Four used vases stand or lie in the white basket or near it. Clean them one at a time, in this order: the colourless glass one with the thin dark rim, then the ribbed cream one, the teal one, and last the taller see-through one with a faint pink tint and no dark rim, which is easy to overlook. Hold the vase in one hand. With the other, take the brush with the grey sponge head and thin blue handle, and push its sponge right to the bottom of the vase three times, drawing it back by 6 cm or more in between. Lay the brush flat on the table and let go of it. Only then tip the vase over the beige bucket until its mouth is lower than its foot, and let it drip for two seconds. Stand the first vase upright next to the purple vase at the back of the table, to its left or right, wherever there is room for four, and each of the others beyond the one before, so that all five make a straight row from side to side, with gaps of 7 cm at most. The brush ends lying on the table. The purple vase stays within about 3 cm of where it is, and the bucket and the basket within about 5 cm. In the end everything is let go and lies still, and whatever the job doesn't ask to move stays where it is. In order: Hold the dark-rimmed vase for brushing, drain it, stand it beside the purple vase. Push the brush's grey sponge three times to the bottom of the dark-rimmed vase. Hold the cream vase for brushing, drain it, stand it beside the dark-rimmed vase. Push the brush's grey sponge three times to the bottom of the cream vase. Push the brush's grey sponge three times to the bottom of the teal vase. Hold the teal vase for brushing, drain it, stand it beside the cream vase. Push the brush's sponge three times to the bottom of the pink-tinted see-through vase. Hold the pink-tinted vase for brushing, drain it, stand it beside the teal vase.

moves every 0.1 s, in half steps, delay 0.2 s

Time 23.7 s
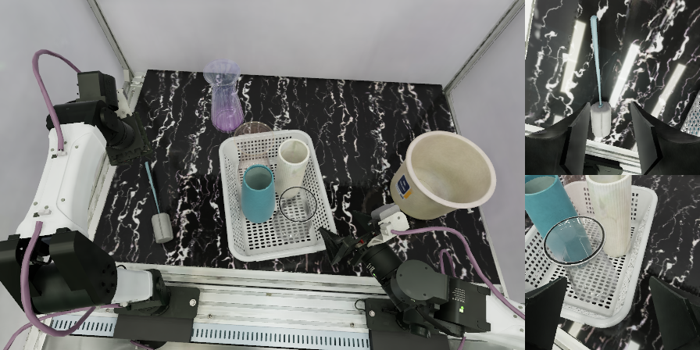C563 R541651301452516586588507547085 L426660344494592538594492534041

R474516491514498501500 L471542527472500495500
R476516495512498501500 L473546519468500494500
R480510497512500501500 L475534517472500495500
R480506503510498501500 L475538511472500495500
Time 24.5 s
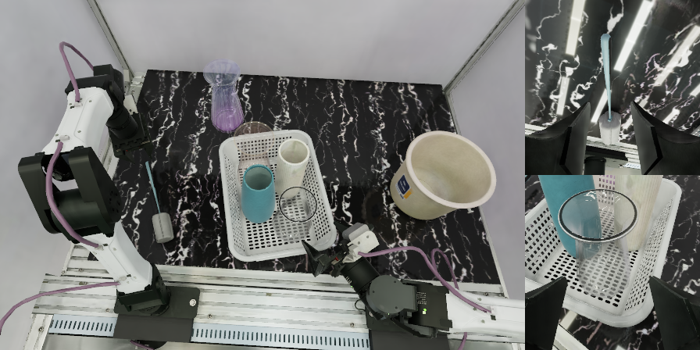C563 R533661299448514584585498553085 L420676354499599511594497535041

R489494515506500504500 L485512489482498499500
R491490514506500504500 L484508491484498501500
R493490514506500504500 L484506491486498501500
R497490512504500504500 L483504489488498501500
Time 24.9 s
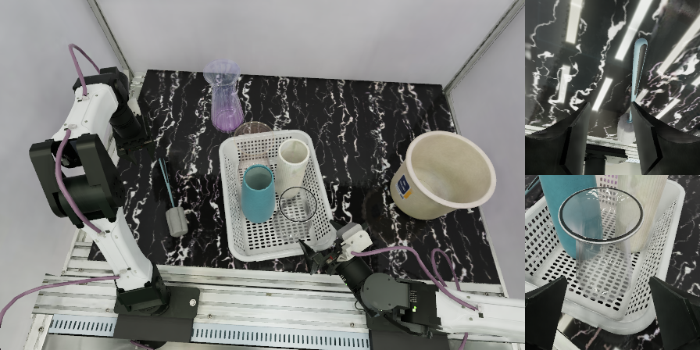C563 R532663300447514584584496553085 L420681355500600504594498535041

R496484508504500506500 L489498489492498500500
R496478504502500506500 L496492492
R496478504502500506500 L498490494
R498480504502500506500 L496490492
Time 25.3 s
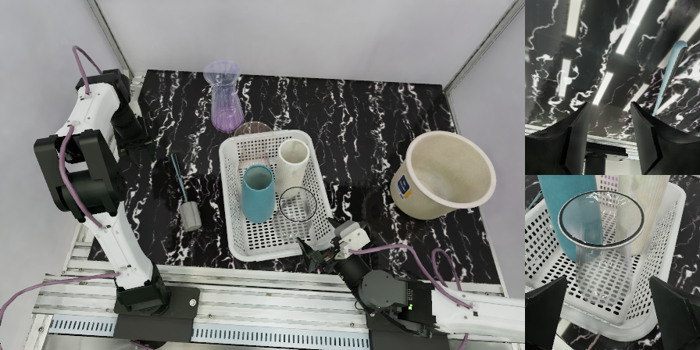C563 R531663301447513584584497554085 L419683355501600501593499535041

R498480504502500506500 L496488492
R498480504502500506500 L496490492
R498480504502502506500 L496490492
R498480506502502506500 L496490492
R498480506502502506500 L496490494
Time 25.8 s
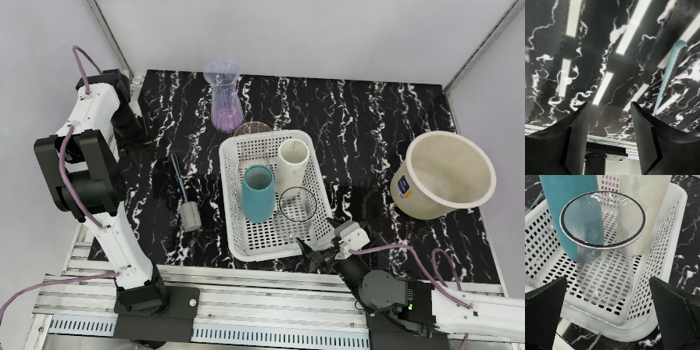C563 R531663301447513584584497554085 L419683355501600500593499535041

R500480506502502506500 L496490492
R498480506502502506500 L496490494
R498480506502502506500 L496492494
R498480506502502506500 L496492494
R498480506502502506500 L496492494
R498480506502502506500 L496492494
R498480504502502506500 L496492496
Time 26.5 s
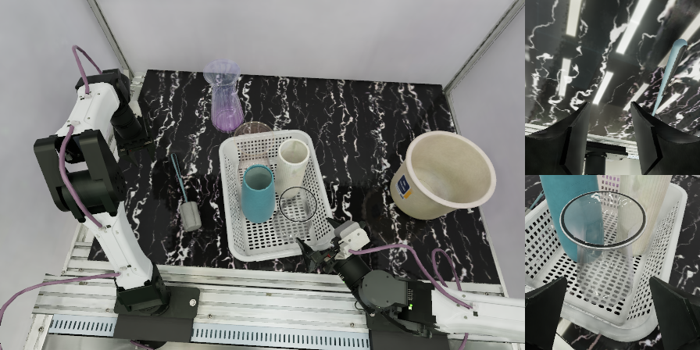C563 R531663301447513584584497554085 L419683355501600500593499535041

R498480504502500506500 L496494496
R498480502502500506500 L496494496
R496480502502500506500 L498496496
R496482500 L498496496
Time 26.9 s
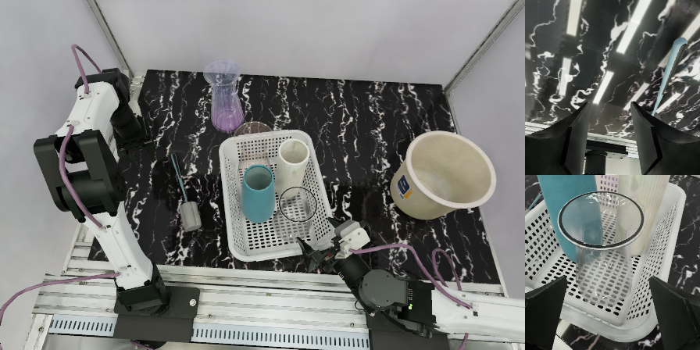C563 R531663301447513584584497553085 L419682355501600500593499535041

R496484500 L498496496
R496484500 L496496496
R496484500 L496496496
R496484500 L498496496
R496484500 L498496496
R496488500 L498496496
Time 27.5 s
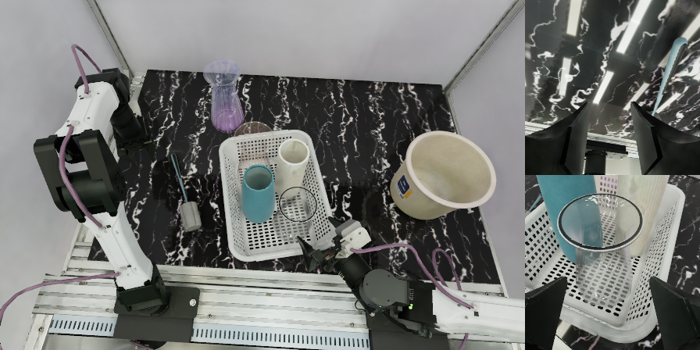C563 R531662301447512584585498553085 L419682355501600500593499535041

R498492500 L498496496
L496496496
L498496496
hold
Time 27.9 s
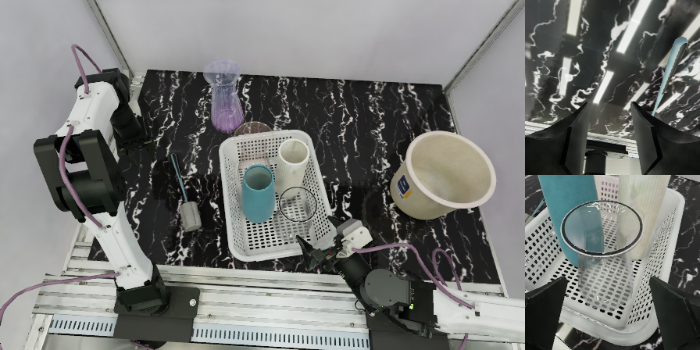C563 R531661301447511584585499553085 L419682354501600500593500535041

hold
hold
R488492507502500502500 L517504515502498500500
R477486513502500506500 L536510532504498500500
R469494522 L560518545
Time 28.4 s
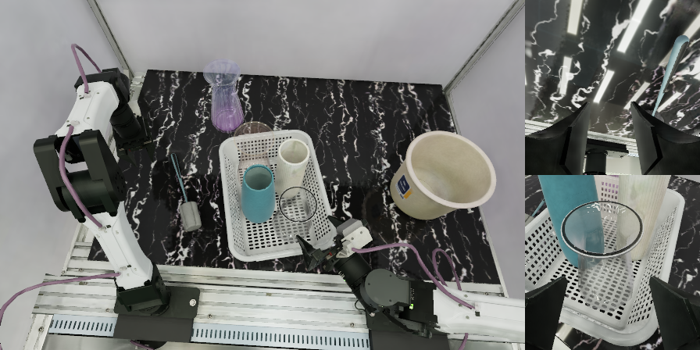C563 R531660301447510584584499553085 L419682354500600499593500536041

R467506528502498502500 L579524552
R475512523 L572522544
R475512525 L566528543506494500500
R471514527 L558534543506492500500
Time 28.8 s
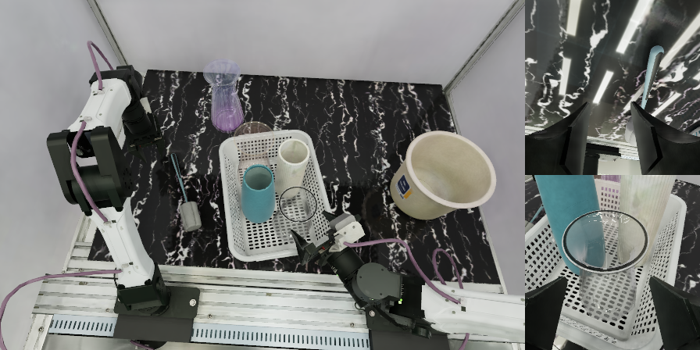C563 R527661305448510585585498552085 L428685360500600499594500534041

R470518534 L543554526502492500500
R470518536 L531574510500492500500
R470504534502496506500 L520576501
R470496534502496508500 L512572495
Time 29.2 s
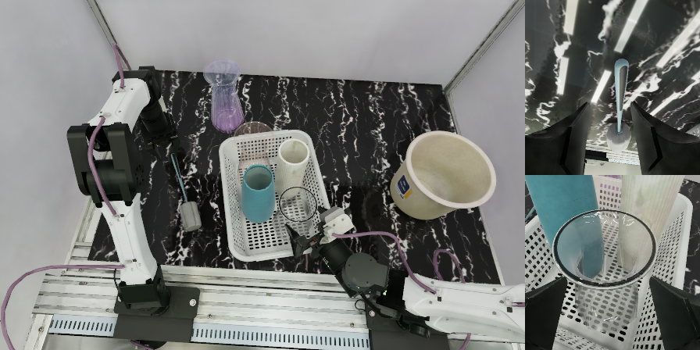C563 R524665310449511585585497552085 L435690363500600498593500536041

R473496523502496506500 L508564504
R481500517 L506560508
R488502507 L506550506
R494504504 L508542502
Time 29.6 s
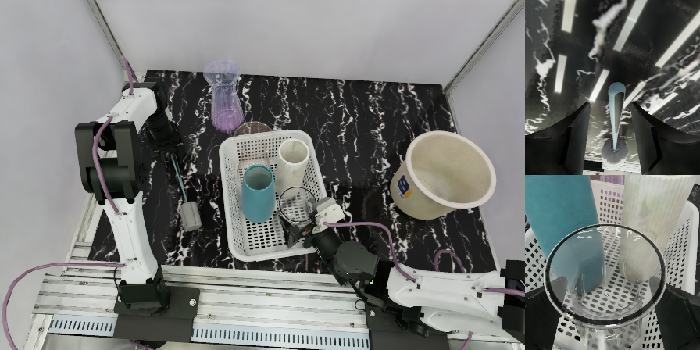C563 R521665315448509585585499552085 L435699362500600497593501537041

R494504504500498500460 L508528502
R494504506500498500460 L508522500
R494502502500498500460 L508524500500500500460
R496500498500498502460 L508528500500500500460
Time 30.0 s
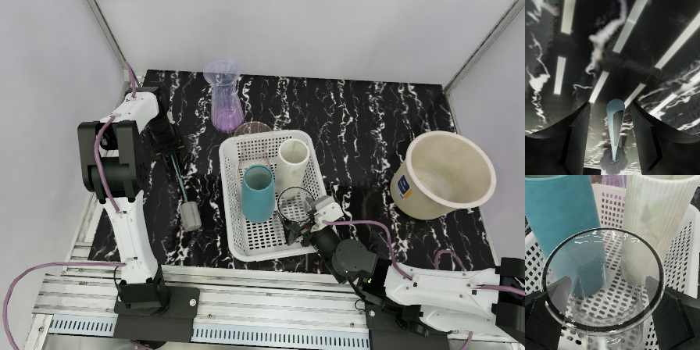C563 R520664315448509585585499552078 L435701362500600497593501537041

R498500498498498502460 L500514508504500500473
L493500516508500502500
R496490498 L495500516508500502500
R494480500500498504490 L497502516508502502500
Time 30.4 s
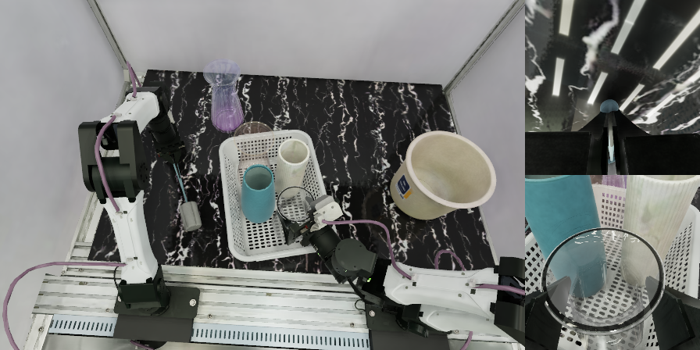C563 R520664315448509585585499552078 L436701363501600498593499537001

R494460500500498506490 L497502516508502502500
R494440500503500510490 L497502516508502502500
R496430500505500512490 L498482508504500502500
R494418502505500516490 L498462502502500502500
R496406502509496518490 L502430500504504500500
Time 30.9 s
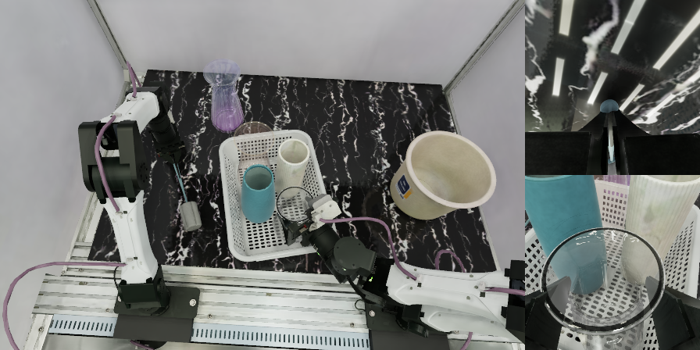C563 R520664315447512584584497553078 L436701363501600498593499537001

R498394502511494515490 L506404496506506496500
R504380498511490515490 L519384475512512491500
R508370494513486515490 L528366461517518489500
R509366488513478511490 L538354464531522486500
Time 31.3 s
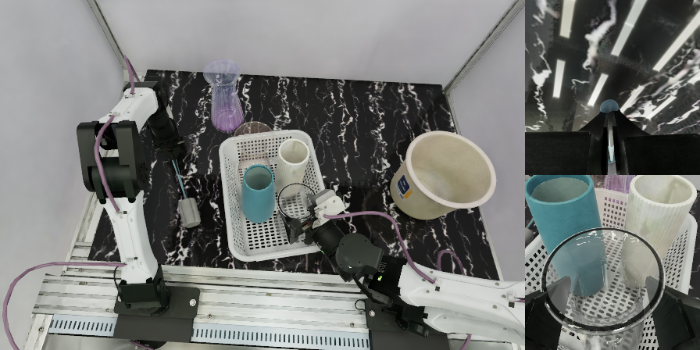C563 R521656315446512583583497555078 L436695364501600500593499536001

R511368483512474509490 L547356472539526484500
R509390482510470503490 L553376473539526482500
R503408480508470502490 L557394475535526482500
R499422478506468500490 L557406475533526482500
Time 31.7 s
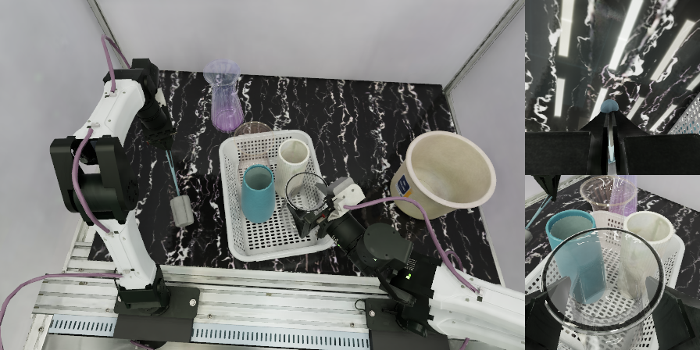C563 R524642314440509580580497560078 L438676362504599516595491530001

R493438480506474502490 L543434484525520487500
R491440482506472504490 L543432484525520487500
R489438485508470506490 L547428482527520487500
R489432489508468506490 L553418477531522484500
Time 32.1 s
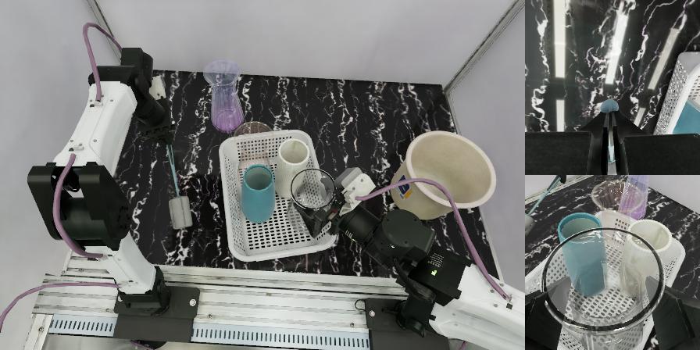C563 R525638312431516571571494570078 L443661358511595529597483519001

R490426491512474509490 L547428480529520486500
R479434489510470509490 L549422479531520486500
R474448491508468508490 L551424479531520486500
R472458495504466504490 L557420475531522484500
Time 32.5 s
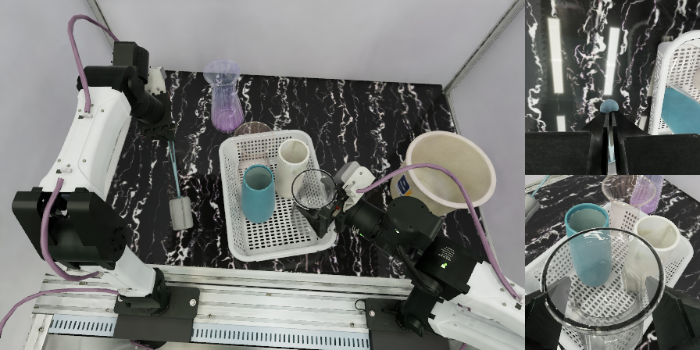C563 R525637311425521563563494577078 L448651355517590540597478510001

R470460500504466502490 L559412473535524484500
R470460498506464504490 L557404473539522484500
R470456496506462506490 L557404473539522484500
R474452495510468507490 L547426482531520486500
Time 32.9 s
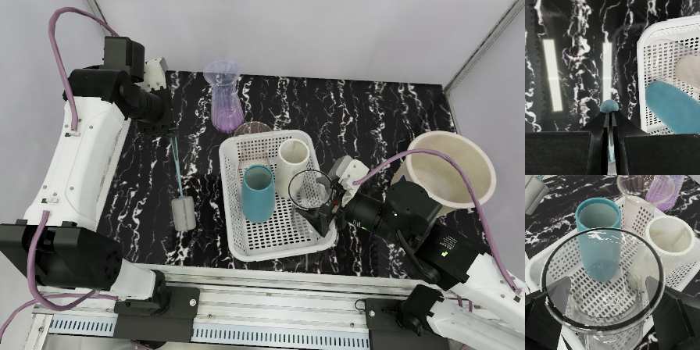C563 R524639312419528552553496585078 L453640351524583550596473500001

R476450495510468507490 L547428484529518486500
R476450493510466507490 L547422486531518486500
R476452495508464508490 L551406485537518484500
R478454497508470508490 L547404486537516484500
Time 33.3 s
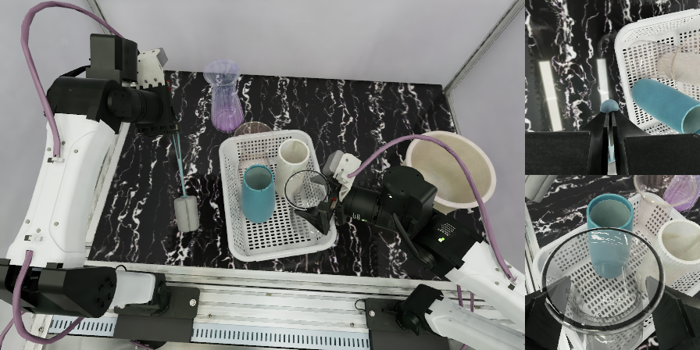C563 R522640311414532540542498591078 L458631347529577556595470492001

R476456495506468508490 L547392484541516482500
R476458493506466510490 L551390479541518482500
R476456497506464510490 L557388475541518480500
R480458497508470510490 L549402479537516482500
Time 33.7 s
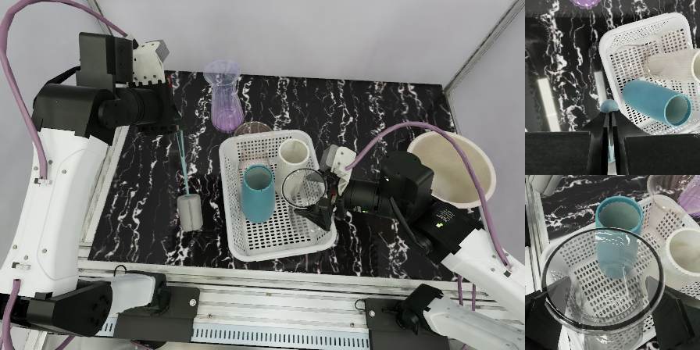C563 R521639312411534531533500594078 L462622344535569563593468483001

R480460495508470510490 L549398475537516482500
R480460493506472510490 L549396473539516482500
R480462495506472510490 L553388469541520480500
R484472495504480508490 L552378465545520480500
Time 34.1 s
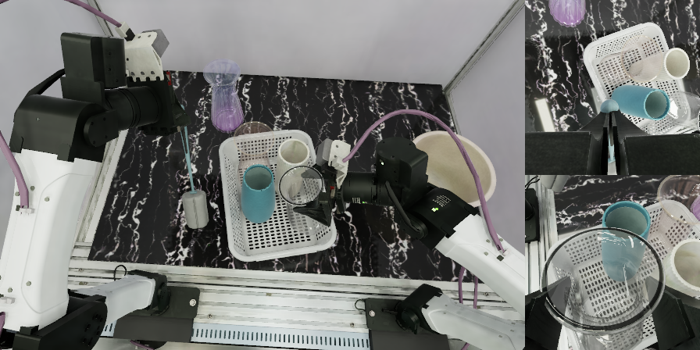C563 R520638312408535520522501598078 L468611340542559569590467472001

R488484491504486508490 L550372465547518480500
R491492488502490506490 L550376467547516480500
R491488488502492508490 L548378468545516480500
R491488488502492508490 L544380468545514480500
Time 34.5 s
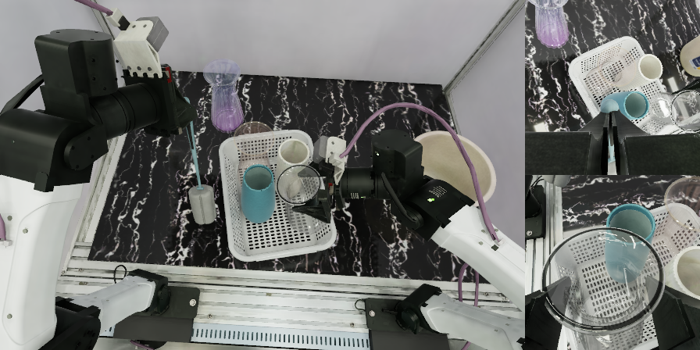C563 R519638313408535516518502598078 L474598334551545573586468459001

R491488488502492508490 L543380470545514480500
R491488488502492508490 L544378468545514480500
R491488488502492508490 L542378464545514478500
R492488490502492508490 L542378466545514478500
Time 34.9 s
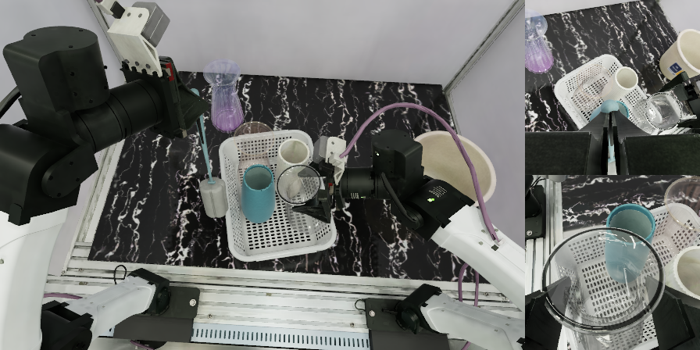C563 R519638313408535516518502598077 L481587329560531574580470448001

R492488492502492506490 L542378464545514476500
R494488494504494506490 L544376462547514476500
R494488498504496504490 L540382464545512476500
R496488498 L548388466545514474500
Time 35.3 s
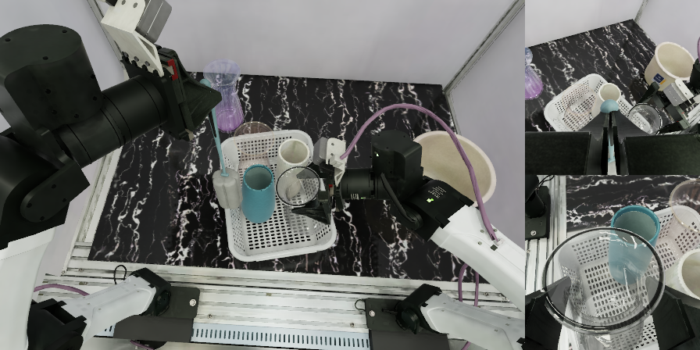C563 R518638311407534514516503599077 L488576324567517572573474437001

R496490500 L556392467547514474500
R496490500 L547406474541512476500
R496490500 L549420477539510476500
R496490500 L545438484535506476500
